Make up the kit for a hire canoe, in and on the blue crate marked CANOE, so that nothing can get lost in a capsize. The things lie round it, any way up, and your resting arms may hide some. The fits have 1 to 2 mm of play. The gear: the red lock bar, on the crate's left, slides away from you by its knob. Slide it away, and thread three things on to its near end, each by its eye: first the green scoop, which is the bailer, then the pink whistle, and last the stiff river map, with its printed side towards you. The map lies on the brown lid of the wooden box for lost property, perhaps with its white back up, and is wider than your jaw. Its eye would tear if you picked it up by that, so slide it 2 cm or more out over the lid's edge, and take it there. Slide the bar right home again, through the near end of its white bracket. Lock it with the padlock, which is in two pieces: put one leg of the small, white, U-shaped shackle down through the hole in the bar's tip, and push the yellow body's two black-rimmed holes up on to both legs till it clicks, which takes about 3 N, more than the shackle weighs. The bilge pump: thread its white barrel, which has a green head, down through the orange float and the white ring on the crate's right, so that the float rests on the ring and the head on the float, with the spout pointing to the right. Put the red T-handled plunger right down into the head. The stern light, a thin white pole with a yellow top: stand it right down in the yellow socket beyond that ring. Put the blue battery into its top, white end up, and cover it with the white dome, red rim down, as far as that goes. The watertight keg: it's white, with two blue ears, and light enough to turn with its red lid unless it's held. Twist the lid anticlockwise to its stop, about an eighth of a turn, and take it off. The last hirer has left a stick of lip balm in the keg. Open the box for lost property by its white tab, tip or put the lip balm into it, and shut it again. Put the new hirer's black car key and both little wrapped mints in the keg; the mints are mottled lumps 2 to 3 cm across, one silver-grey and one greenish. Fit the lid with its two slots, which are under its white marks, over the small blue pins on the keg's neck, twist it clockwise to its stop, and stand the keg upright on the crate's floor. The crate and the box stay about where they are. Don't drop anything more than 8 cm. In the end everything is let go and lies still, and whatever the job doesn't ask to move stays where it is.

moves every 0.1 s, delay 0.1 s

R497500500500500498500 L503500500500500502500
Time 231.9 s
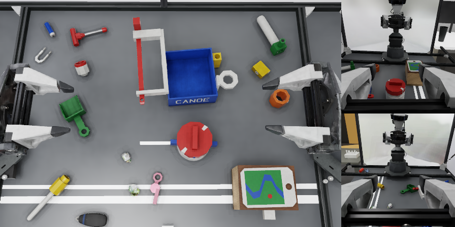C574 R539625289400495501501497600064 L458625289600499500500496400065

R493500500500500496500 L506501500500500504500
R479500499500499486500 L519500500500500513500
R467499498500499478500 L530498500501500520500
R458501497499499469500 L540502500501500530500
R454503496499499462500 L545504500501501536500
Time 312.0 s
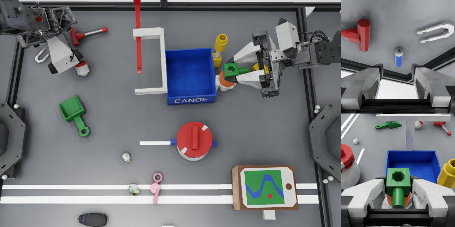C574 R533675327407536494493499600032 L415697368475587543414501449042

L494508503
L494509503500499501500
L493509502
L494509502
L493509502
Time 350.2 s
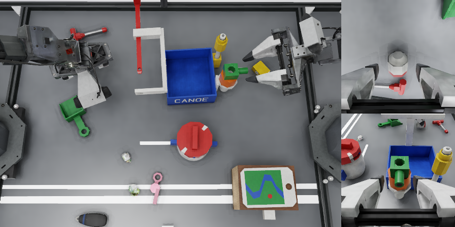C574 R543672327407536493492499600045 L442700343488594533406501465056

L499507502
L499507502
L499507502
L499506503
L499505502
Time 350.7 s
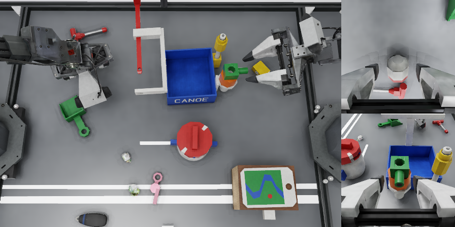C574 R543672327407536493492499600045 L442703344488594533406501465056

L499504501
L500502500
L500501500
L499500500500500500460
L500500500500500500460
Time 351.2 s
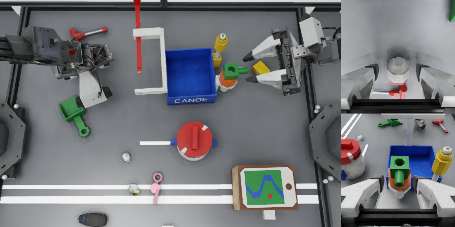C574 R543672327407536493492499600045 L441705344488594533406501465049

L499500500500500500460
L500500499500500500469
L500500499500500500469
L499500500500500500469
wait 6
L500499500
L500498499
L500497500
L500497500
L501495500
L501493500
L500485499
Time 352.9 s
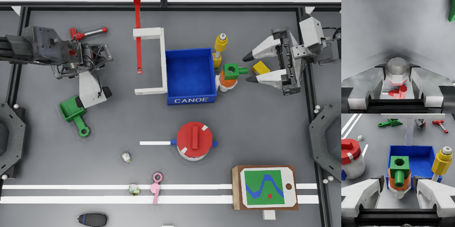C574 R543672327407536493492499600045 L441705344488594533407500465032

L502475500
L507462502503497495490
L513453504506493492490
L522443505511486485490
L529437505514481480490
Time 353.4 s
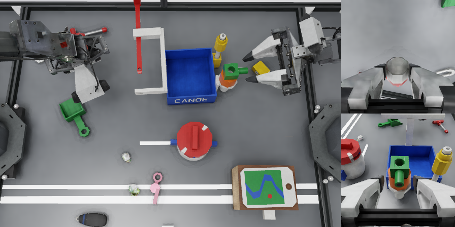C574 R543672327407536493492499600045 L441694345489593535410505458032

L534430503516477474490
L534426502517475470490
L536429503516475467490
L538432505515476466490
L548443510513477464490
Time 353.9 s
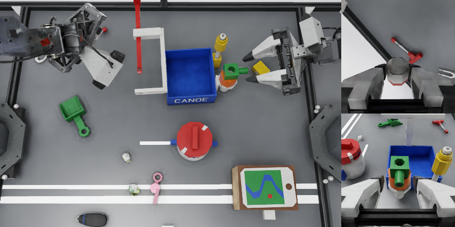C574 R543672327407536493492499600045 L453667347506584555444548432032

L555452514511478463490
L565462516509481462490
L570470516507483462490
L574474512504486461490
L576475509503488459490
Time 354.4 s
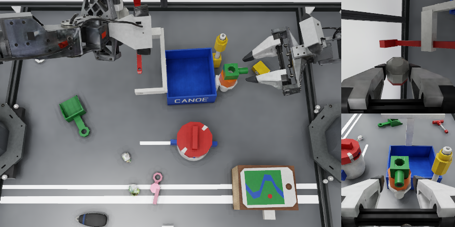C574 R543672327407536493492499600045 L476652354525566570506572430032

L576477503500490458490
L576478499497492458490
L576480493494495459490
L575481489492497460490
L572485483490500462490
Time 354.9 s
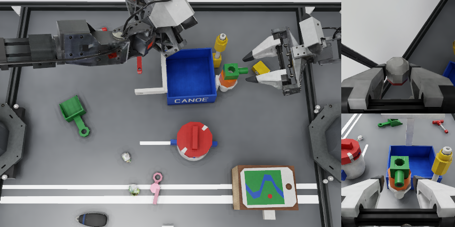C574 R543672327407536493492499600045 L506648356548548574559544433032

L568488480489501463490
L554494481491502471490
L542499483493503479490
L525500489497503487490
L514500494500502493490
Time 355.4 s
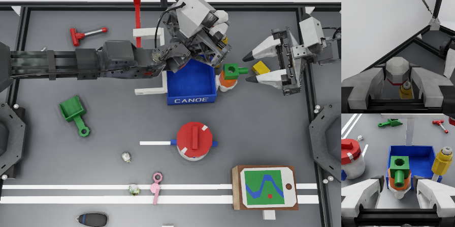C574 R543672327407536493492499600045 L529653350565536567571502430032

L508495496502502496490
L506493496502501497490
L504490496502501498490
L503489496502501498490
L503488496502501498490
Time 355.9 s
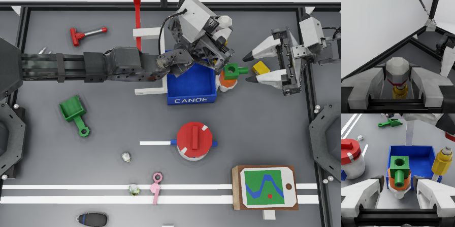C574 R543672327407536493492499600045 L531656350567534566571499429032

L503488496
L503489496
L503489496
L503488496
L503488496
L503488496
L503488496
L503488496
L502488497
L502488498
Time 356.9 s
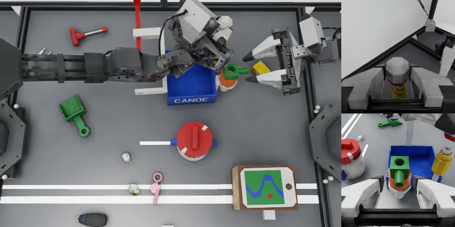C574 R543672327407536493492499600045 L531656349567534566570500429032

L501489499
L501490499
L501490500
L501490500
L501490500
L501490500
L501490500
L501490500
L501491500
L500492500
L500493500
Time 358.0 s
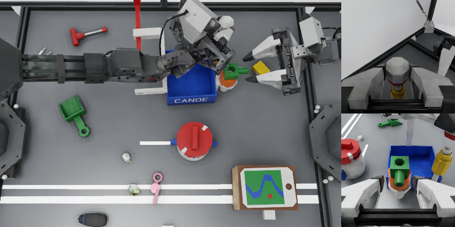C574 R543672327407536493492499600045 L532655349567533566570500429032

L500493500
L500495500
L500497499
L500500499
L500503499499500500490
L500504499
L500508499
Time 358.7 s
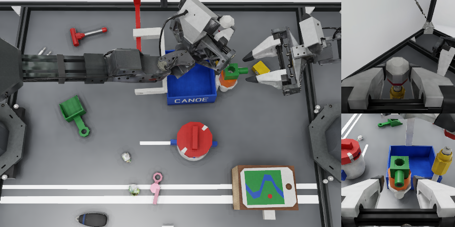C574 R543672327407536493492499600045 L532655349568532566570499429032

L501510499499500502490
L500510499
L500513500
L501515499
L501515499499500503490
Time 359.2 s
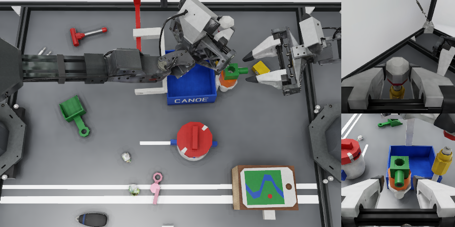C574 R543672327407536493492499600045 L532655349567533566570498429032

L501515499499500503490
L500514499
L501511499
L501511499
L501510499
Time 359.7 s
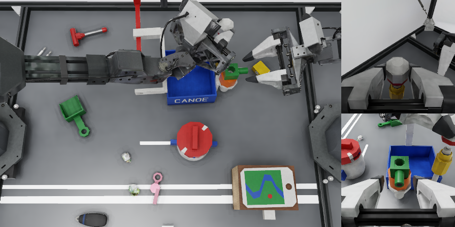C574 R543672327407536493492499600045 L532657348567534566571499429032

L500509500
L500509500
L500509500
L500509500
L500509500
L500507500
L500504500
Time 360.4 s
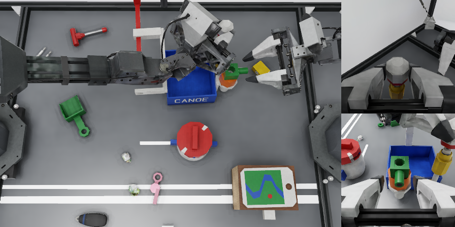C574 R543672327407536493492499600045 L532659348567535566570499429032

L500503500
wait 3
L500502500
L500503500
L500504500
L500504500
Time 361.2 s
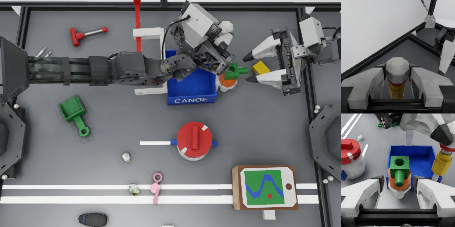C574 R543672327407536493492499600045 L532660348567535566570500429032

L499504500
L499505500
L499505500
L499507500
L498508500
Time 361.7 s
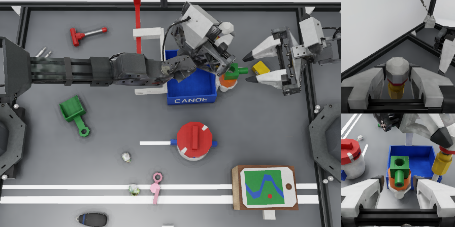C574 R543672327407536493492499600045 L532661348567535566570499429032

L498510500
L498511500
L498509500
L498510500
L498510500
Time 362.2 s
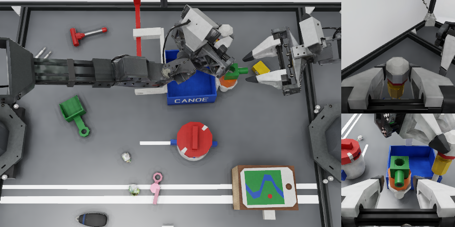C574 R543672327407536493492499600045 L533664348567535566570499429032

L498509500
L497508500
L497507500
L498506500
L498504500
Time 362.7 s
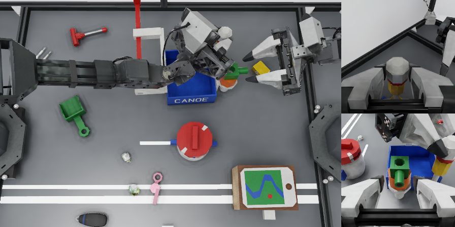C574 R543672327407536493492499600045 L532666348567535566570499429032

L498503500
L498502500
L498502500
L498502500
L498502500
L498502500
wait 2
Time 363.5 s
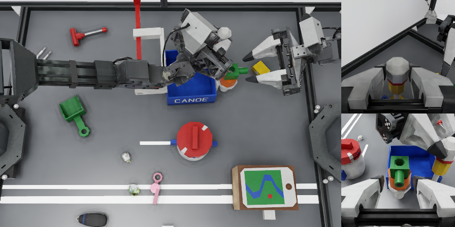C574 R543672327407536493492499600045 L532666349567535566570500429032

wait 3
L499501500499500500515
L499501500499500500515
L500501500499500500513
L501498500
L501496501
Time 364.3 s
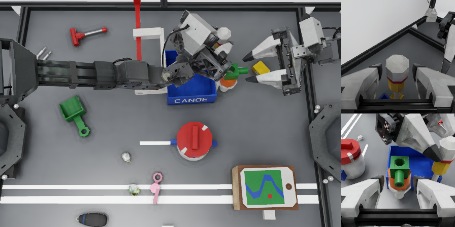C574 R543672327407536493492499600045 L532668348566536566570500429046

L501497501
L501497501
L500497499
L499496498
L493493493
L488488489
L481477486500498498500
L475469487500497497500
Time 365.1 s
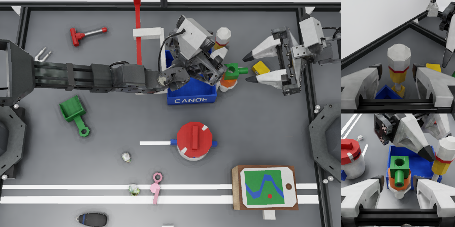C574 R543672327407536493492499600045 L528669346565538566571500429046

L464464497498492496519
L456462506495488497519
L446461514493484497510
L440463518491481497500
L434469518488480498500
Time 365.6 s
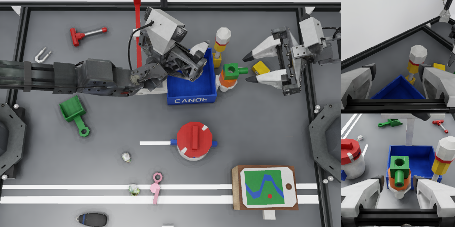C574 R543672327407536493492499600045 L511657344556541572580494441064

L431474515486481498500
L432487513484481499500
L433497512483481499500
L438515517480479499500
L442527522478477498500
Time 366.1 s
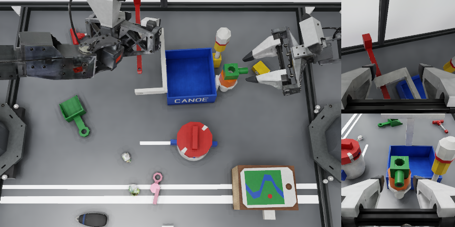C574 R543672327407536493492499600045 L482651350535558574594482470064

L444537524475474497500
L445540523474472495500
L445541519473470493500
L445541515473468491500
L449538509473467489500
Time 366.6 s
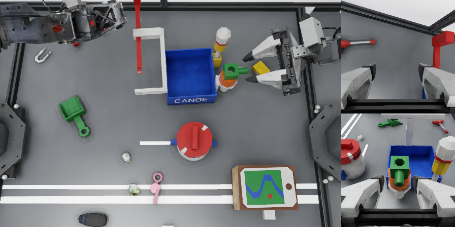C574 R543672327407536493492499600045 L456668358511582556594473521064

L452535506473466487500
L458531503475465484500
L461527501476464483500
L467522501478464482500
L470518502479463481500
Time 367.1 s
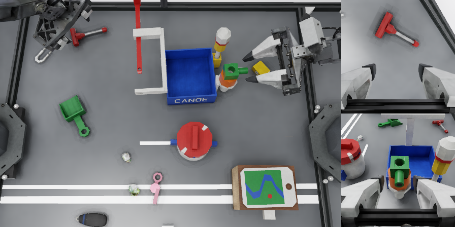C574 R543672327407536493492499600045 L436682359510596524560475576064

L474514504481463479500
L476512506482462479500
L478508510485462478500
L479506512486462478500
L484508513489467482500
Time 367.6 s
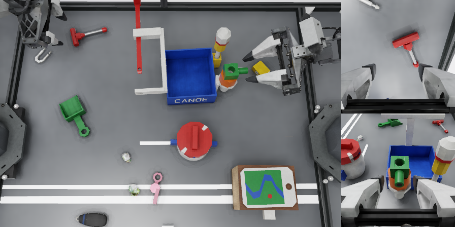C574 R543672327407536493492499600045 L425687360532594510502489599064

L489511513491472485500
L497516509494483490500
L502519506496491495500
L502517503497495498500
L502513501498497499500
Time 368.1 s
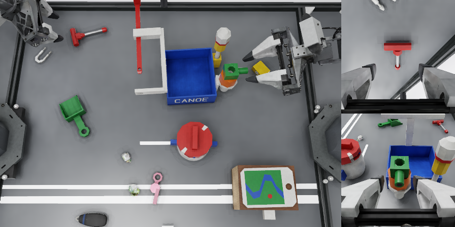C574 R543672327407536493492499600045 L423690364544589513471500596064

L501509500
L500507500
L500507499
L499506499
L500506499
L500506499
L500506499
L500506499
L500506499
L500506499
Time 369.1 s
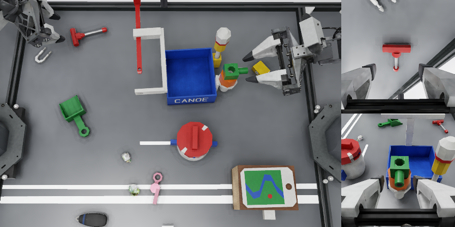C574 R543672327407536493492499600045 L423692365544589514469501595064

L500504499
L500503499
hold
hold
L501502501
L501503501
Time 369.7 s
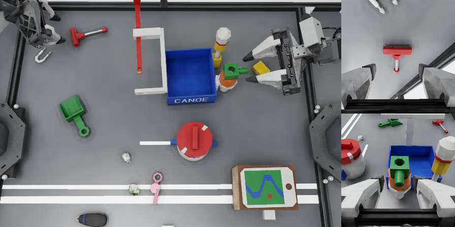C574 R543672327407536493492499600045 L423693365544589513469502595064

L502505501
L504506501
L504507500501501500500
L504507500
L504507500
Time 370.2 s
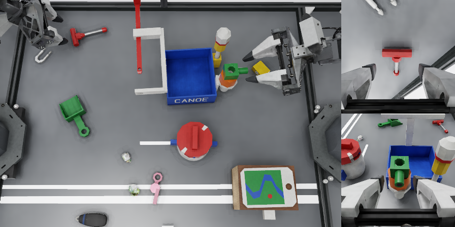C574 R543672327407536493492499600045 L424695365544589513469501595064

L504507500
L504507500
L504507500
L504507500
L504507500
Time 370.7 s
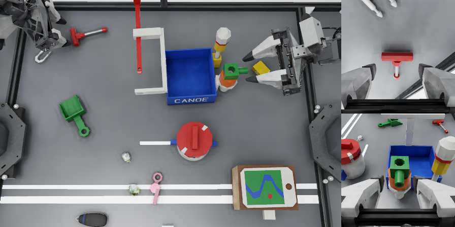C574 R543672327407536493492499600045 L425698365544589514469501595064

L505507501
L504506501
L504507501
L504506502
L504506502
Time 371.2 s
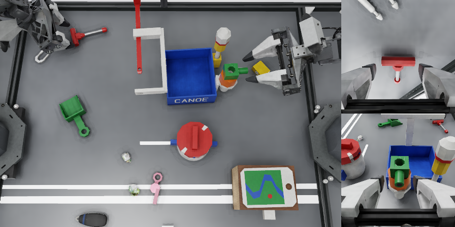C574 R543672327407536493492499600045 L427702365544589513469501595064

L504505502
L505506503
L505505503
L504503503
L504501504
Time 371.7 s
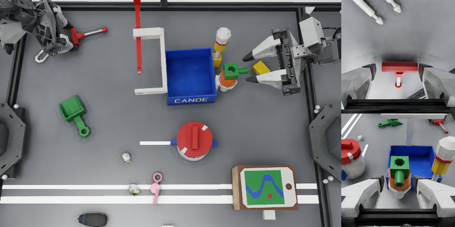C574 R543672327407536493492499600045 L428705365544589513469502595064

L503500504
L503498504
L502497504502500500460
L502497504502501500460
L502497503501501500460
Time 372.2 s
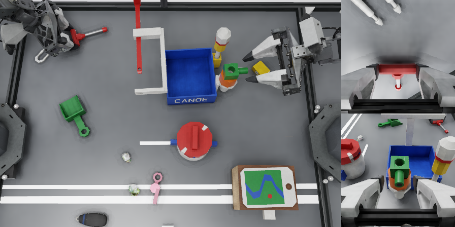C574 R543672327407536493492499600045 L428706365544589513469501595054

L502497503501501500460
L502497503501500499460
L502497503
L502497503
L501498502
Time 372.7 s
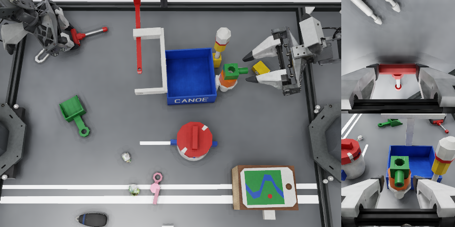C574 R543672327407536493492499600045 L429706365544589513469501595054

L501498502
L501498503
L501498503
L501498502
L501498502
L501498502
L501498502
L501498502
L501498502
L501498502
L501498502
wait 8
R501500500500499499500 L500497500
R501500500500497498500 L500495501
R505503503502492494500 L500487501
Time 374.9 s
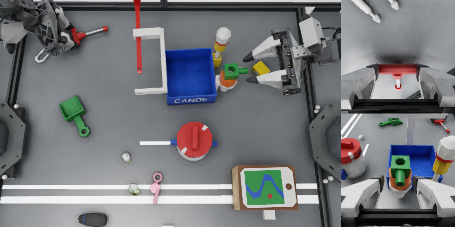C574 R544672327408537492491499600045 L429705366544589513470501595054

R509505507503487490500 L500479501
R519511513504482483500 L505468500503504501490
R528516517505478478500 L509461498504508501490
R540519524506479473500 L520454494508518503490
R547519530506482471500 L527451491511525504490
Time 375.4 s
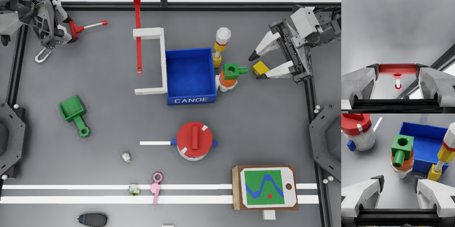C574 R551677330423558473468501595045 L431694365544589513476498597054

R552517535507486470500 L533448485514530506490
R554514537508489470500 L535445482516533508490
R554505536508493471500 L531442480518533509490
R552497533509496471500 L527440479519532509490
R547482522510499471500 L523440481520530510490
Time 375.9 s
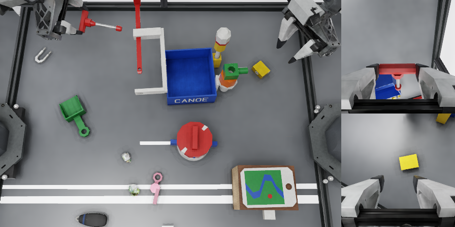C574 R574683343462587469454512588045 L445671358540591511524477594054

R543469513512501472500 L522442483522530510490
R533462505513501477500 L529451490524530510490
R525462501513501481500 L535459496526531510490
R515472501510501487500 L547469501527533510490
R508481502507501492500 L555477505528534510490
